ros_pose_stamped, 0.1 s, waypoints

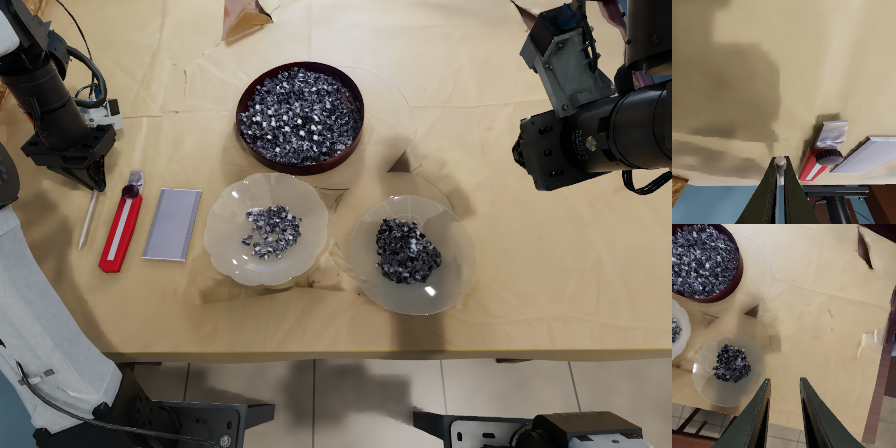R 308 -197 197, 48 8 -87, 32 -94 10, 31. L 341 396 30, -30 2 -95, -2 -100 -1, 8. Camera 59 1 549, 40 3 -92, 4 -100 -2
right_pose: {position: {x: 0.3081, y: -0.1966, z: 0.1965}, orientation: {x: 0.953, y: 0.170, z: 0.251, w: 0.005}}
right_gripper: {position: 0.0314}
left_pose: {position: {x: 0.3412, y: 0.3955, z: 0.0301}, orientation: {x: -0.988, y: 0.009, z: 0.154, w: 0.007}}
left_gripper: {position: 0.0082}

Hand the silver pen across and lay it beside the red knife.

right_pose: {position: {x: 0.3088, y: -0.1973, z: 0.1924}, orientation: {x: 0.955, y: 0.167, z: 0.244, w: 0.001}}
right_gripper: {position: 0.0315}
left_pose: {position: {x: 0.3301, y: 0.3954, z: 0.0177}, orientation: {x: -0.984, y: 0.011, z: 0.177, w: -0.003}}
left_gripper: {position: 0.0019}
